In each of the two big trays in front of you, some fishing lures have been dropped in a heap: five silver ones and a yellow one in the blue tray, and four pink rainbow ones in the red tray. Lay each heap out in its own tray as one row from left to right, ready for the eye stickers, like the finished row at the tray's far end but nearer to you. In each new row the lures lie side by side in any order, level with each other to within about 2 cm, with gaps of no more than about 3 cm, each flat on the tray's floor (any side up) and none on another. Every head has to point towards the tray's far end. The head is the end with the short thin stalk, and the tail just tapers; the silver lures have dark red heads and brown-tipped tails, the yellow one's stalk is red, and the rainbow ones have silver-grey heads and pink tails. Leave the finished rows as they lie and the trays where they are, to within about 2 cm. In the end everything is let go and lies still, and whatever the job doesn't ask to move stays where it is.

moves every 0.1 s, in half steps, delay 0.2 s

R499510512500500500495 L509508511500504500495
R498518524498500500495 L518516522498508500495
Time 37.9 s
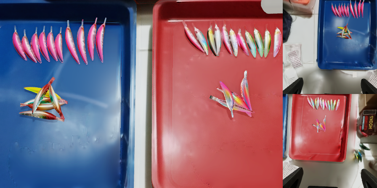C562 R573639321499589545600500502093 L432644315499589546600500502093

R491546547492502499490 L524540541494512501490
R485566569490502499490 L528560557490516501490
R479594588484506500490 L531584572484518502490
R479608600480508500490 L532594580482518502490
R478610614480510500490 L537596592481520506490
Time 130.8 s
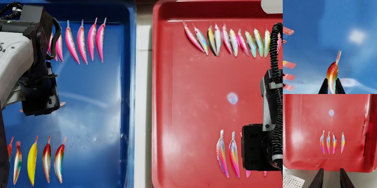C562 R555673320499592540600501500026 L456713349497600498475501597012

L515398495512518499500
L526388487514536499500
L534408467512564501500
L541436454512586501500
L543464438510608503500
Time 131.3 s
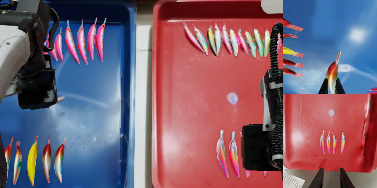C562 R555673320499592540600501500026 L458701347497600502493497600012

L542482428508622505500
L545486434510636503500
L548482445516644502500
L547484453520644500500
L547486459520642498500
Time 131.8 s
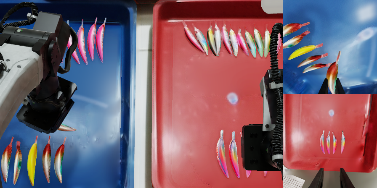C562 R555673320499592540600501500026 L464700331497600499557503582012

L541500470520628498500
L536512480521618496500
L525542489514592497500
L519564496508570499500
L507554507508540497500
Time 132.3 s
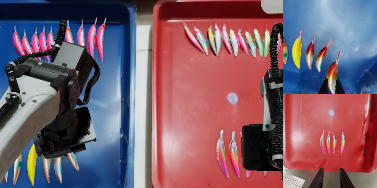C562 R555673320499592540600501500026 L469705320499600499599501516012

L499544514506520497500
L498528516508510497500
L500514516510506497500
L501510514510502497500
L501508512508500497500
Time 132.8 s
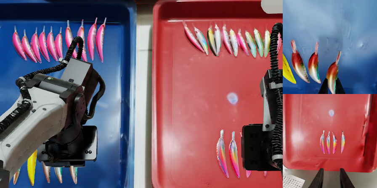C562 R555673320499592540600501500026 L469710320499600498600501502013

L501508512508500497500
L501508510508500497500
L501508510508500497500
L501508510508500497500
L501508510508500497500
L501508510508500497500
L501506510508500499500
L501500512508500499500
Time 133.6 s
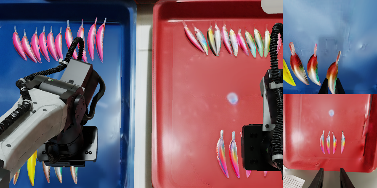C562 R555673320499592540600501500026 L469712320499600499600501501013

L501496510506498499500
L499496508
L499496506
L500496504
L500496504
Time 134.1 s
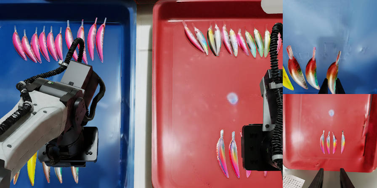C562 R555673320499592540600501500026 L469712321500600501600500502013

L498496504
L498496504
L498496504
L500496504
L500496504
L500496502
L500496502
L500496502
L500484502502500500515
L500474502502500500515
L496448502504500500509
L494422499506500501500
L479390494518500500500
L463370486528500499500
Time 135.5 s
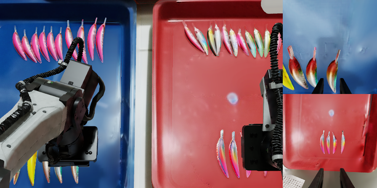C562 R555673320499592540600501500027 L469708321500600503600500502026

L443366472538500502500
L430378458542500504500
L427400450542502506500
L428412456542502506500
L445434468533504508500
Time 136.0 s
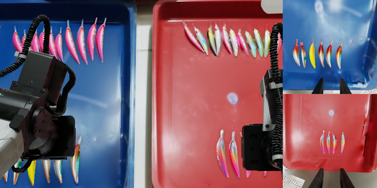C562 R555673320499592540600501500027 L460685319502595530600497503026

L460452478525504507500
L479476490514504505500
L488490495508504503500
L496492500
L498492502
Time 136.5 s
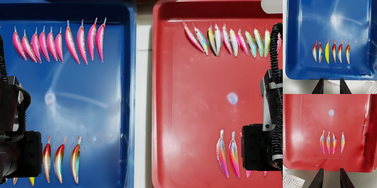C562 R555673320499592540600501500027 L452677314500590544600499502026

L500488504506502501500
L500488504
L500488504
L500488504
L500488504
L500488504
L500488504
L500492504
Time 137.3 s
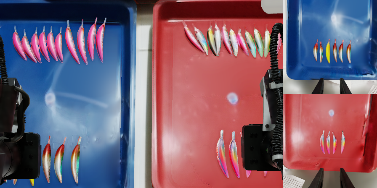C562 R555673320499592540600501500027 L452677314500590544600499501026

L500494504
L500496504
L500496504
L500496504
L502496504
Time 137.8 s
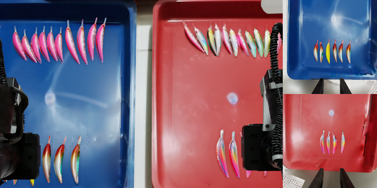C562 R555673320499592540600501500027 L452676314500589545600499501026

L502496504
L502496504
L502496504
L502496504
L502496504
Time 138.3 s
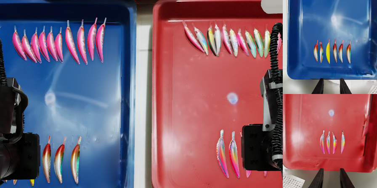C562 R555673320499592540600501500027 L452676314500589545600499501026

L502496504
L502496504
L502496504
L500496504
L500496504
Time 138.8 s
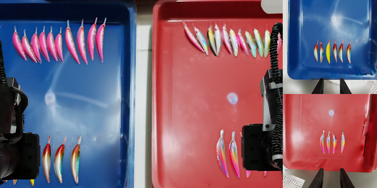C562 R555673320499592540600501500027 L452676314500589545600499501026

L500496502
L502496502
L502496502
done
